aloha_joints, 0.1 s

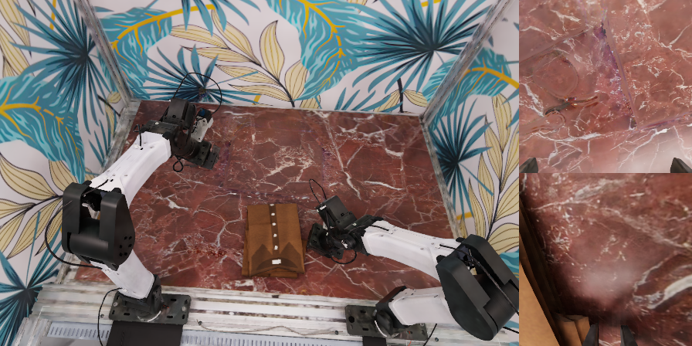R joints 38 79 32 -23 -9 54, 190 -123 16, 16 34 -93, -22 -90 -36, 16. L joints -10 94 76 -43 5 9, 401 217 152, 45 -17 -88, -35 -94 1, 94. Camera -126 31 884, 54 1 -84, 5 -100 2
[-0.173, 1.645, 1.334, -0.749, 0.090, 0.150, 1.00, 0.662, 1.375, 0.553, -0.393, -0.160, 0.938, 0.17]

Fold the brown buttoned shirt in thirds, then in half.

[-0.173, 1.645, 1.334, -0.749, 0.090, 0.150, 1.00, 0.667, 1.306, 0.659, -0.590, -0.152, 0.938, 0.17]
